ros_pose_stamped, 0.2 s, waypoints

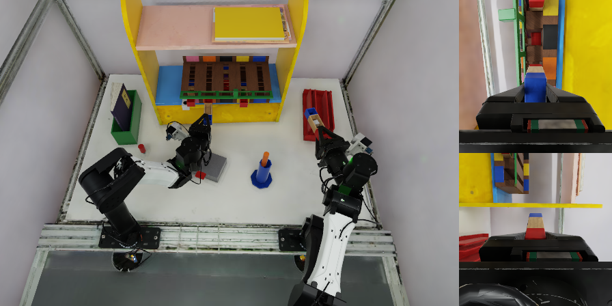R 257 -301 294, 97 26 -5, 5 1 100, 24. L 370 56 196, 98 -17 -1, -1 1 -100, 24. Camera -198 -24 969, 49 -1 -87, 1 -100 1
right_pose: {position: {x: 0.2572, y: -0.3007, z: 0.2937}, orientation: {x: 0.442, y: 0.575, z: 0.546, w: 0.420}}
right_gripper: {position: 0.0242}
left_pose: {position: {x: 0.3698, y: 0.0562, z: 0.1963}, orientation: {x: -0.453, y: 0.546, z: -0.537, w: 0.456}}
left_gripper: {position: 0.0237}

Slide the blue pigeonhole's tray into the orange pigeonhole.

right_pose: {position: {x: 0.2571, y: -0.3011, z: 0.2938}, orientation: {x: 0.439, y: 0.571, z: 0.552, w: 0.419}}
right_gripper: {position: 0.0189}
left_pose: {position: {x: 0.3829, y: 0.0549, z: 0.1977}, orientation: {x: -0.451, y: 0.543, z: -0.543, w: 0.455}}
left_gripper: {position: 0.0188}
